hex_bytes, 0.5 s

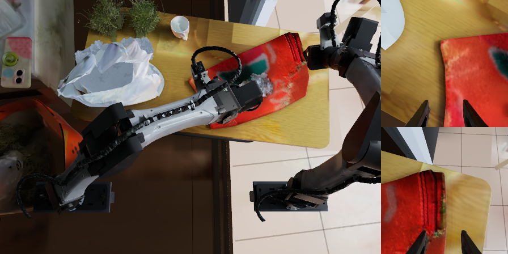R 392 797 425, -8 83 56, 99 0 15, 43. L 61 805 275, -15 88 45, 92 -3 39, 43. Camera 871, 3 97 23, 100 -3 0

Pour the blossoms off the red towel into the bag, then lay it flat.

8037FF8038008008008C180080180180180C80D8DA
